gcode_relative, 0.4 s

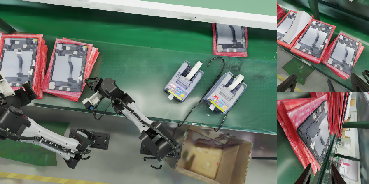R 270 201 150, 32 86 -40, 21 35 91, 34. L 172 406 384, 62 35 -71, 50 -87 0, 93. Camera 74 -61 1219, 17 2 -99, 12 -99 0

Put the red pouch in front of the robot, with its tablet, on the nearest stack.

T1 G91 G1 X0.4 Y0.4 Z6.3 A0.2 B-0.1 C0.1 S33.9
